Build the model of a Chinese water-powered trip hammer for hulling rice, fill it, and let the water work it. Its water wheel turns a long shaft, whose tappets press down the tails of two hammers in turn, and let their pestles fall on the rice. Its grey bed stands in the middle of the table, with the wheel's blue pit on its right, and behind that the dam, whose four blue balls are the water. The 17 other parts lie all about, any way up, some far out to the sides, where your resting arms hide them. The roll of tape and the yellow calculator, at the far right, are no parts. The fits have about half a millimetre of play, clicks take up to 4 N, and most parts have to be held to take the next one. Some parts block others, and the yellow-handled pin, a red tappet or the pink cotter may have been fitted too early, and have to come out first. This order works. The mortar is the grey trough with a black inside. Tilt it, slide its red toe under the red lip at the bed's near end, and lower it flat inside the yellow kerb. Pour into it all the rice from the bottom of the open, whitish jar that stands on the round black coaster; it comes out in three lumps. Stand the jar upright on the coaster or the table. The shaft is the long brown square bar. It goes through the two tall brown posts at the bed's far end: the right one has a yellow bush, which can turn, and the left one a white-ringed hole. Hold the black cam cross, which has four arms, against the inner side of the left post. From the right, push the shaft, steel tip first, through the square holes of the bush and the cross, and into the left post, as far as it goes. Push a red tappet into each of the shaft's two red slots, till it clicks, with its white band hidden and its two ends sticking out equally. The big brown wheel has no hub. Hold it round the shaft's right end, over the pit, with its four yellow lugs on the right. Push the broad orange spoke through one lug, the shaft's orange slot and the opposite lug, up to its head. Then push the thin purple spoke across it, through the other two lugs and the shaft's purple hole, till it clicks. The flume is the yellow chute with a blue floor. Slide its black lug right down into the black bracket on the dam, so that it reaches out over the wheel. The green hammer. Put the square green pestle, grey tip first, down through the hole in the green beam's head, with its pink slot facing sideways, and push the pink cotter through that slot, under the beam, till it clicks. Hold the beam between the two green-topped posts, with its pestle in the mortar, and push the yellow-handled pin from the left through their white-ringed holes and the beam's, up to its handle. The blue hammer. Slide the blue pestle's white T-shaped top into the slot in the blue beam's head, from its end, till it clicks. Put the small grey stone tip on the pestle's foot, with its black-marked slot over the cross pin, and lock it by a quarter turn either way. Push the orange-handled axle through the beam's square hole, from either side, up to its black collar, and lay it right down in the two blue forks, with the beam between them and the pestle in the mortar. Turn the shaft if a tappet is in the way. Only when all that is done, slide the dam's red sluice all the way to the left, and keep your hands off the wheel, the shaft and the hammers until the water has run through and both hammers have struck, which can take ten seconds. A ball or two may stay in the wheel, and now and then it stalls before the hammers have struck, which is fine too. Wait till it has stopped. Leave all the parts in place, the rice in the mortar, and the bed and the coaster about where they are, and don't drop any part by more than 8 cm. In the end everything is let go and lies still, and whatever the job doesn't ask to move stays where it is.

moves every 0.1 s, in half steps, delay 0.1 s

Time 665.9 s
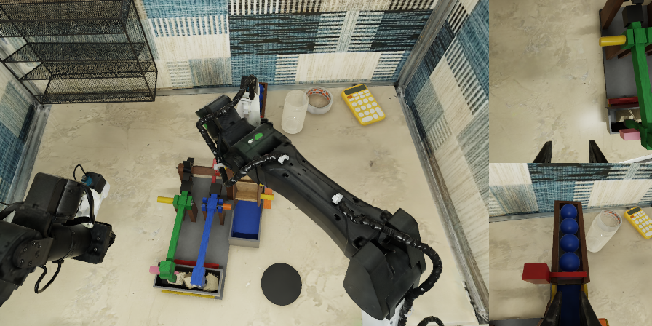C561 R505653361518561577598492483018 L428663299507594533598500479036

R448448502527488519525
R445450499527486520524
R443454498522486521524
R445454499520486522524
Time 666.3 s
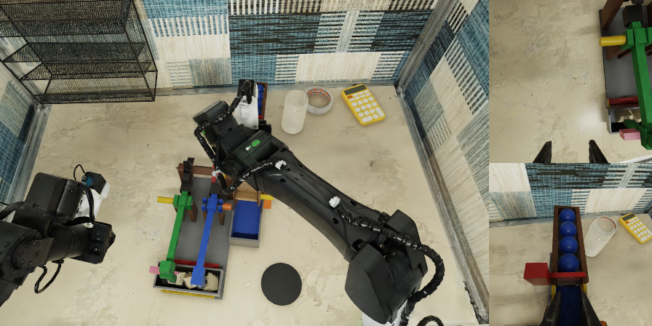C561 R505652361521555581598490481020 L428663299507594533598500479036

R445456499517484523522
R440466495513482524500
R465470498509488516500
R477470498508490514500
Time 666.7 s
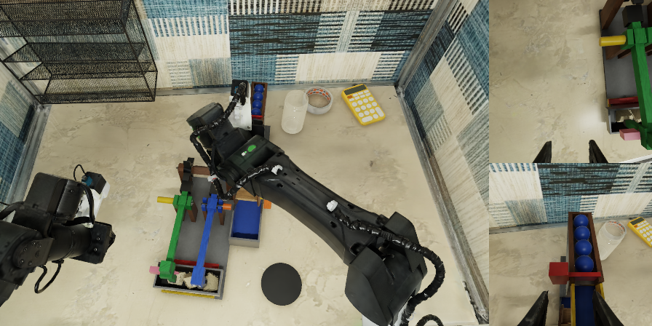C561 R500651361515553584599496485043 L428663299507594533598500479036

R484472498507492509500
R489474494506494507500
R496472494505496504500
R500472496505498504500
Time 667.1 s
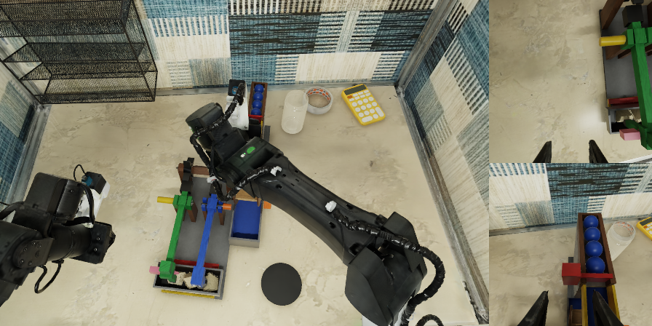C561 R497650361510552585599500488043 L428663299507594533598500479036

R503478497
R504488500
hold
R502504501
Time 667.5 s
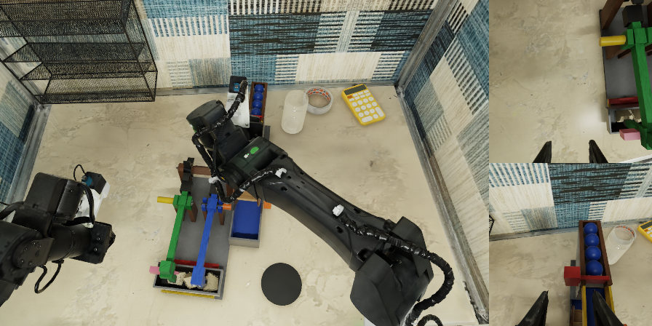C561 R497647361508550586599502489043 L428663299507594533598500479036

R502504501
R502504501
R502504501
R502504501
R502504501
R502504501
R502504501
R502504501
R502504501
R502504501
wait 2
R500506511
R501510520
R499512525
R499512525
R497512526
R493510525
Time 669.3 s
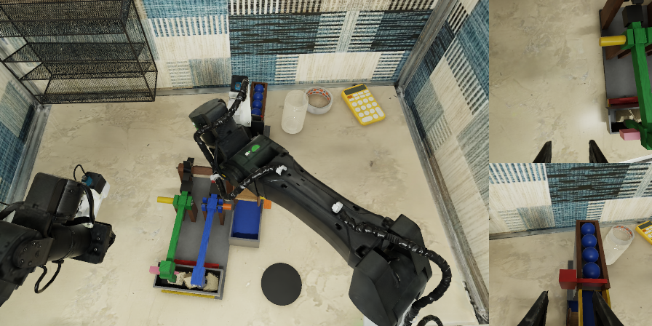C561 R498648362510551585599500488043 L428663299507594533598500479036

R492508527
R493510530
R492508527
R492504523
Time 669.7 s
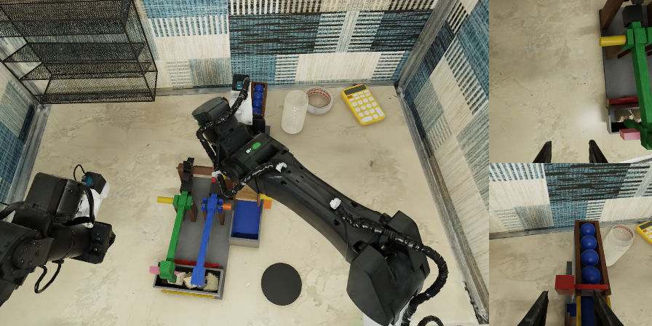C561 R499650364510552585599500488043 L428663299507594533598500479036

R489502517
R488500515
R488500515
R489502513
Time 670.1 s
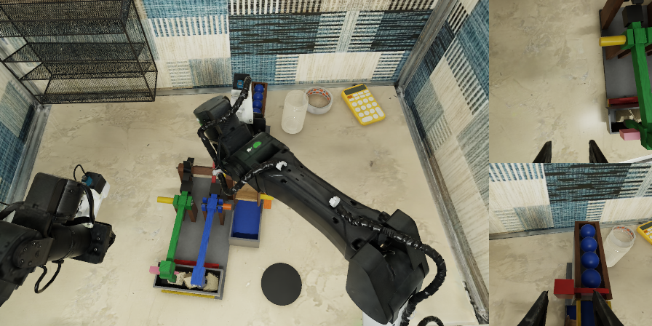C561 R499650365510551585599500489043 L428663299507594533598500479036

R491502512
R495500507
R499498504
R499496502
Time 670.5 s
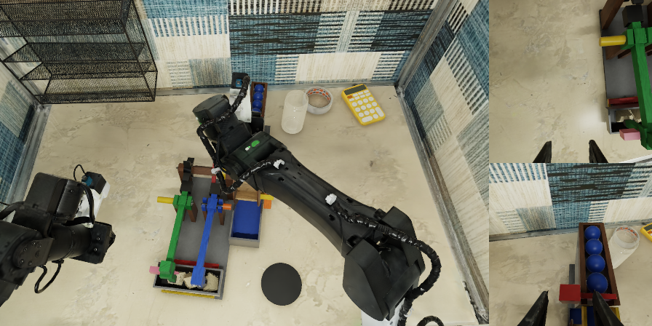C561 R498650366509551586599501489043 L428663299507594533598500479036

hold
hold
R500500500500502500460
R500500500500502500460
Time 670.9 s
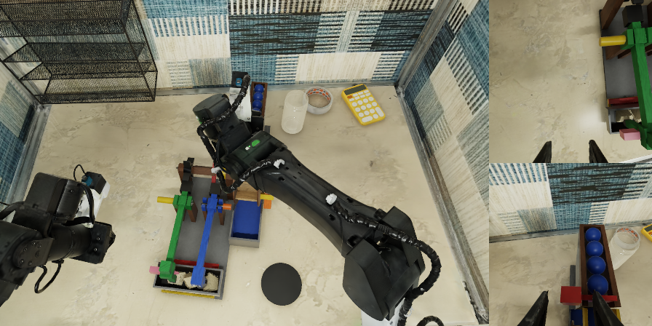C561 R498650367508551586599502489032 L428663299507594533598500479036

R501502498500502500478
R501502498500502500483
R501502498500502500483
R501502498501502498483
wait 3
R504502501
R504502501
R504502501
hold
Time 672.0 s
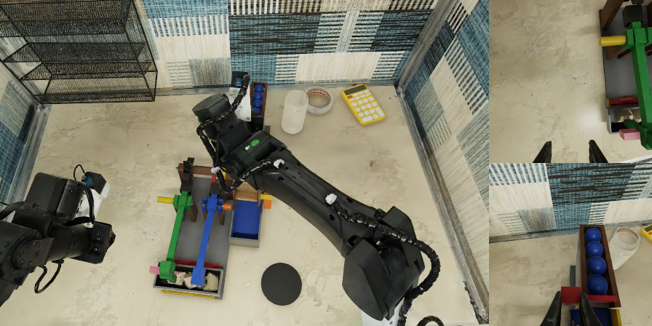C561 R498650367509550586599501489017 L428663299507594533598500479036

R487502500498500499490
R475504499497498501490
R466502500
R466502500499496502490
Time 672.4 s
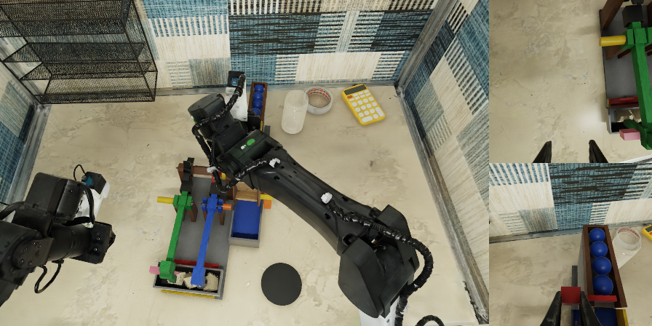C561 R495650367509550586599501489017 L428663299507594533598500479036

R475502499
R475502497
R473502498499496504490
R470502500499494504490
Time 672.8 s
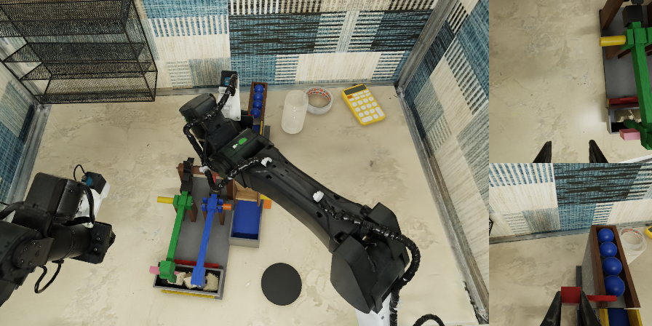C561 R492650367509550586599501489017 L428663299507594533598500479036

R473502498499494504490
R474500497498494506490
R471500498498492506490
R469500497498492506490
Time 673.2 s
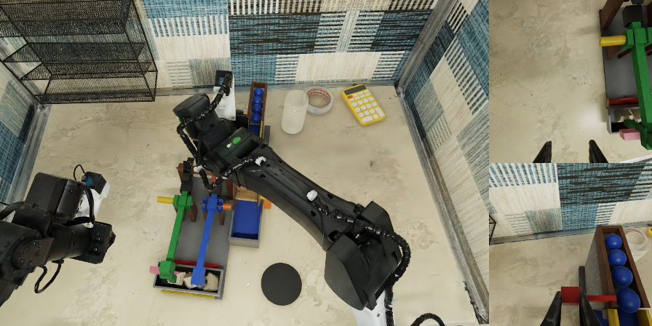C561 R490650368509550586599501489017 L428663299507594533598500479036

R471500498498492506490
R471500498499492508490
R472500496499490508490
R471500498499490508490
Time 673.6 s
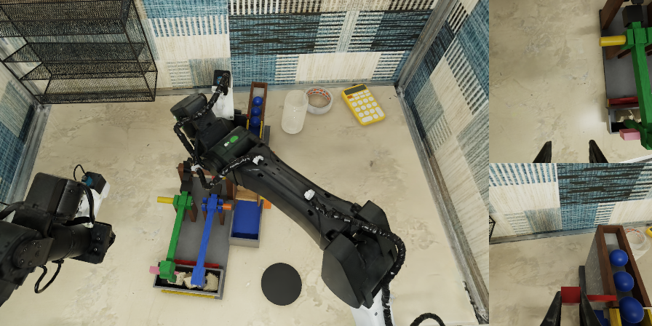C561 R490650368510550586599500488017 L428663299507594533598500479036

R471500498499490508490
R471500498499490508490
R474500497499490508490
R474500497499490508490
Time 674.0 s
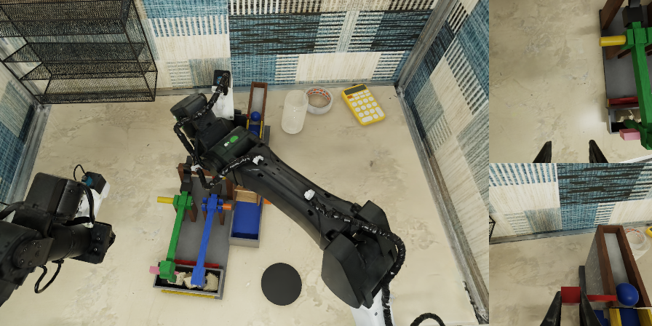C561 R490650368510550586599500488017 L428663299507594533598500479036

R474500497499490508490
R475498497500492506490
R475498497500492506490
R475498497500492506490
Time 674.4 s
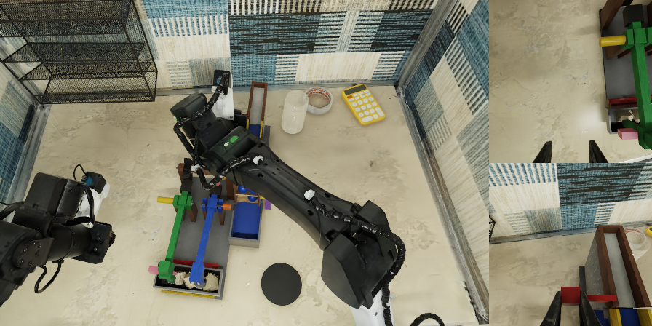C561 R490650368510550586599500488017 L428663299507594533598500479036

R492500499500496504490
R508500503500502500490
R506500502500500500527
R506500502500500500527
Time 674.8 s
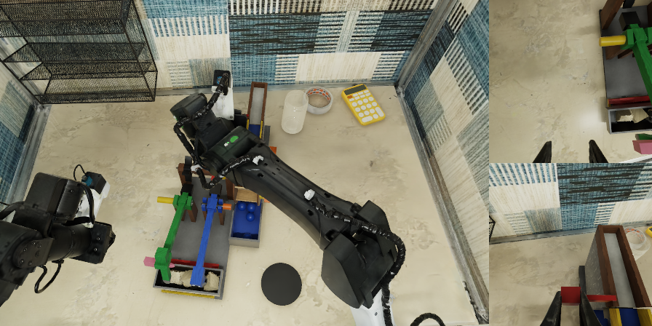C561 R490650368510550586599501488019 L428663299508594533598500479036

R506500500500502500522
R520502499498506495500
R528502500498508493500
R528502500498506493500
